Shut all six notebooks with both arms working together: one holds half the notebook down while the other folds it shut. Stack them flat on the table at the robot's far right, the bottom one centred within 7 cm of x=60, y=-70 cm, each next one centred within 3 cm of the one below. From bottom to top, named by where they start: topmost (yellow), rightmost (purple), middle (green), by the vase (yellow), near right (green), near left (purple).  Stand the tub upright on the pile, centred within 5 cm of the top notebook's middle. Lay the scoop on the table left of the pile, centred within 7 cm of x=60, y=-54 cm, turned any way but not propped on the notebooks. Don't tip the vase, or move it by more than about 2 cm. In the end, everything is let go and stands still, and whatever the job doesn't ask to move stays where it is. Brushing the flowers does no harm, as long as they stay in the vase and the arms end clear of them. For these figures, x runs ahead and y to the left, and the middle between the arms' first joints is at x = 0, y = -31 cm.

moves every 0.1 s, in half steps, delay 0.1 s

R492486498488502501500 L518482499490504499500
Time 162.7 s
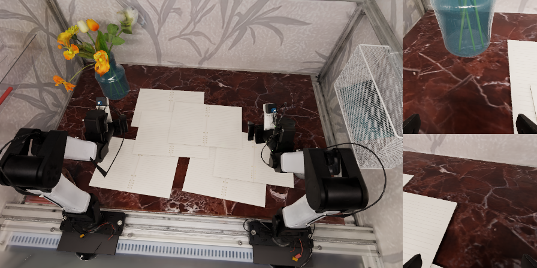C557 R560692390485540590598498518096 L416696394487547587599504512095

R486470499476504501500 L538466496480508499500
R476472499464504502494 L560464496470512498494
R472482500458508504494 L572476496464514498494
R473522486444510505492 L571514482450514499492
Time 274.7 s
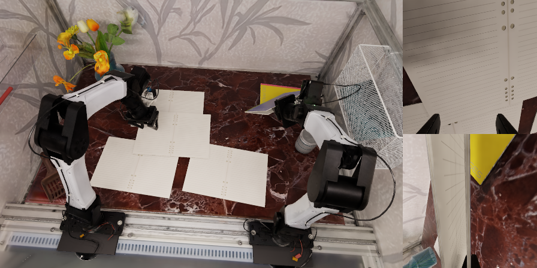C557 R571680398477569568534572439002 L454696382520598499595480477057

R545488591518548493500 L432542506487518511500
R550490599518554495500 L456526501490514507500
R552490607520558495500 L478508495494512502500
R557492611520562495500 L494494492498508498500
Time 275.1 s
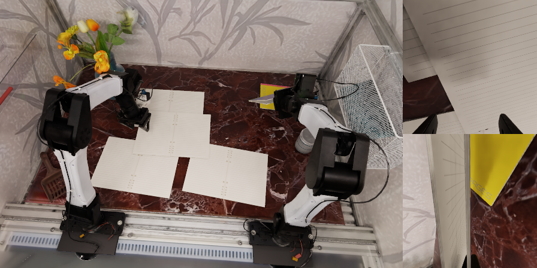C557 R575680409490568573521573435002 L445703385513599493595485472061

R554494603518560495500 L498492492498506496500
R551492583516554493500 L498492492
R546500565512544491500 L498492492
R541508552508534492500 L498492492
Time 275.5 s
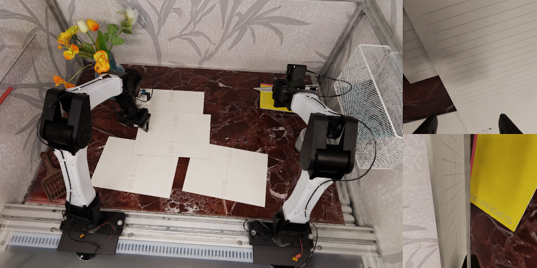C557 R579682421505566575506575434002 L444703384513599493594486469061

R535518542503528490500 L500492494
R530522534501524490500 L502492496
R526522527501522490500 L504494498
R523518525501518490500 L504494500
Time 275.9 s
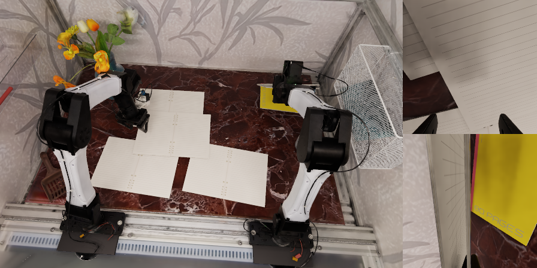C557 R581684426512566574499574433002 L444703383513599491594485469061

R523516525501518490500 L504494502
R523516525501516490500 L502494502
R523518523499516490500 L502494502
R521516519499516488500 L500494502
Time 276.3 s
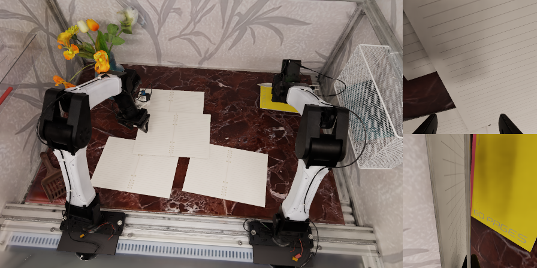C557 R582686428514568572497573432002 L444703383514599491594483469061

R521514515501514488500 L500496502
R519510511503512488500
R519508511503512488500
R519508511503512488500
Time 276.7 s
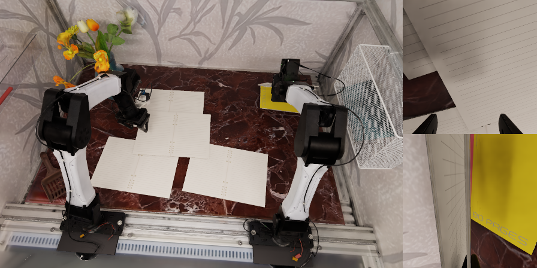C557 R582686429515568571496573431002 L444702383514599491594484469061

R519508511503510488500
R517504511503510490500
R515498511506508492500
R513492509506506494500
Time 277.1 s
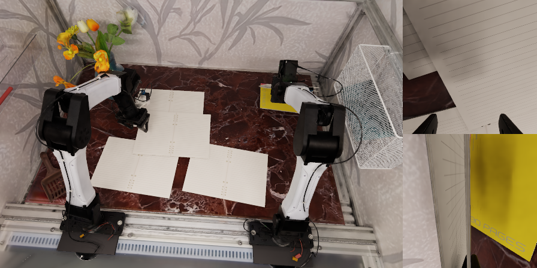C557 R583689429519569570496572431002 L444702383514599491594484469061

R508490508506504496500
R504492504
hold
hold
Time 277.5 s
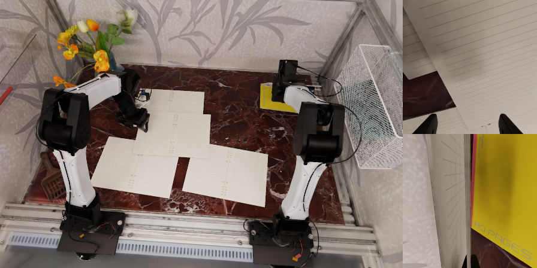C557 R585687431523566572496574433002 L444702383514599491594484469061

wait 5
R498510498
R498518498
R498524498
R498532498
R497540488
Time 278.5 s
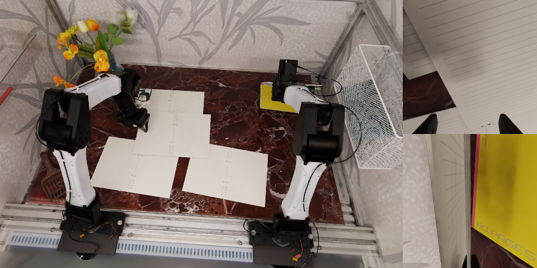C557 R585687431523565573496575434002 L444702383514599491594484469061

R497548476494498502500
R496562462494498502500
R495568456
R496568458
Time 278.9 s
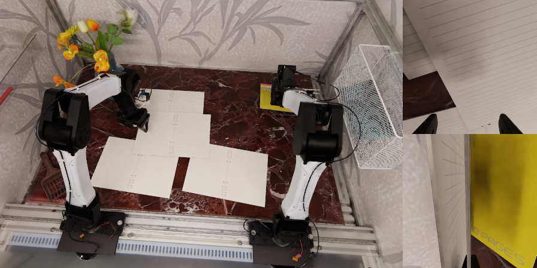C557 R585692429523565573496575434002 L444702383514599491594484469061

R495582450492498500500
R495592450488496501500
R495600446482496501500
R495600446476496501500
